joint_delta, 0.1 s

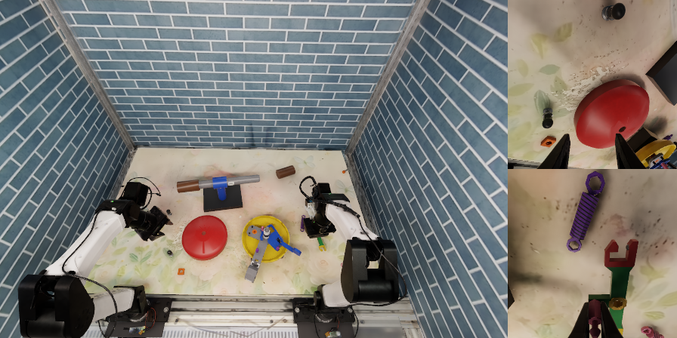R joints 0 86 54 -58 0 -10, 242 -303 63, 1 1 -100, 17 -99 -1, 10. L joints -1 72 52 -56 17 -54, 242 249 111, 21 -30 -93, 73 -58 35, 41. Camera -108 -59 899, 63 -1 -78, 0 -100 2

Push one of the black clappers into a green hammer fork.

R500500500500500500490 L491542504420477464499
